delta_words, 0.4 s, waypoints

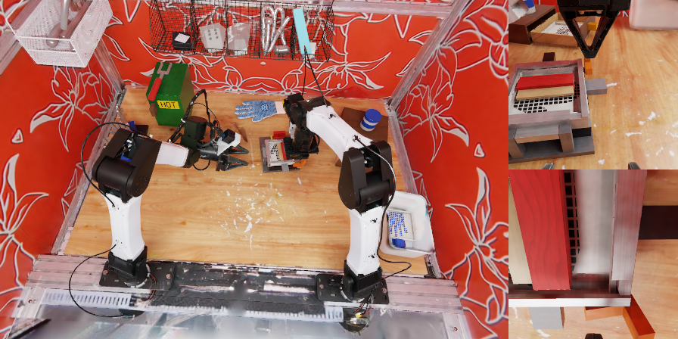R 160 774 491, 0 100 0, 99 0 10, 0. L -12 765 492, 97 26 -2, -2 0 -100, 43. Camera 857, 2 86 50, 100 -2 0

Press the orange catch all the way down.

R right 1 down 32 near 2 cw 1 L right 0 tipaway 0 open 1
